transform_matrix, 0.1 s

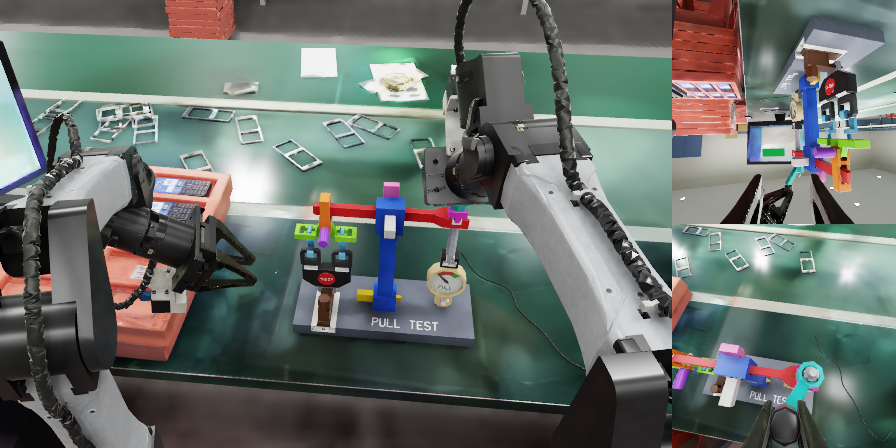R 348 -127 296, 74 13 -66, 17 -99 0, 18. L 274 128 190, 22 -79 -57, 97 26 2, 36. Camera -262 -45 730, 76 8 -64, 10 -99 0
right matrix: 0.653 0.172 0.738 0.348 0.115 -0.985 0.127 -0.127 0.749 0.002 -0.663 0.296; gripper: 0.018
left matrix: -0.133 0.966 0.222 0.274 0.556 0.258 -0.790 0.128 -0.821 0.018 -0.571 0.190; gripper: 0.036

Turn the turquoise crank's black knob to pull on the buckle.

right matrix: 0.615 0.171 0.769 0.362 0.094 -0.985 0.144 -0.116 0.783 -0.016 -0.622 0.309; gripper: 0.000
left matrix: -0.132 0.966 0.222 0.273 0.556 0.258 -0.790 0.128 -0.821 0.019 -0.571 0.190
